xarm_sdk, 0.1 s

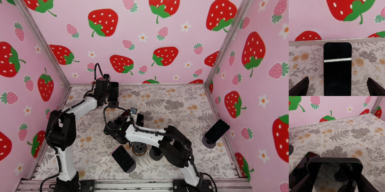R 324 -16 162, 83 -34 -44, -37 -93 3, 72. L 559 171 164, 81 -9 -58, -10 -100 1, 95. Camera -120 -61 917, 64 0 -77, -1 -100 -1
right.set_servo_cartesian([323.8, -16.3, 162.3, 176.0, -63.7, -18.1])
right.set_gripper_position(637)
left.set_servo_cartesian([559.3, 170.5, 163.9, 178.9, -54.8, -4.6])
left.set_gripper_position(846)

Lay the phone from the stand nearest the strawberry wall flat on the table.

right.set_servo_cartesian([322.1, -18.2, 184.5, 175.2, -63.6, -17.4])
right.set_gripper_position(271)
left.set_servo_cartesian([559.2, 170.6, 163.8, 178.9, -54.8, -4.6])
left.set_gripper_position(849)
